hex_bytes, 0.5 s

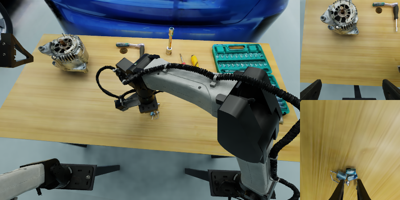R -19 532 209, 2 100 -2, -21 2 98, 22. L -351 260 235, 1 89 46, 100 1 -4, 94. Camera 575, -1 91 41, 100 2 0

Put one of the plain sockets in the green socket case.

8077F6801800800800C45800800800800800800000
